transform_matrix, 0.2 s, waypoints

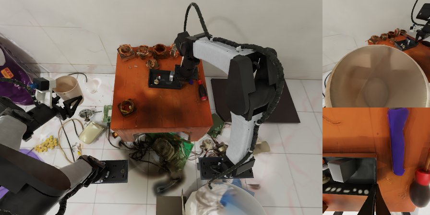R 391 -103 37, 1 4 -100, -13 -99 -4, 3. L 274 343 153, 80 -45 -40, -47 -88 3, 70. Camera 21 24 641, 37 -3 -93, -3 -100 2
right matrix: 0.992 -0.127 0.009 0.391 -0.127 -0.991 0.043 -0.103 0.004 -0.044 -0.999 0.037; gripper: 0.003
left matrix: 0.364 -0.474 0.802 0.274 -0.163 -0.880 -0.446 0.343 0.917 0.032 -0.398 0.153; gripper: 0.070

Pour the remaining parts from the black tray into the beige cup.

right matrix: 0.998 -0.011 0.070 0.395 -0.007 -0.998 -0.057 -0.126 0.070 0.057 -0.996 0.093; gripper: 0.000
left matrix: 0.426 -0.417 0.803 0.283 -0.126 -0.906 -0.404 0.323 0.896 0.071 -0.439 0.151; gripper: 0.045
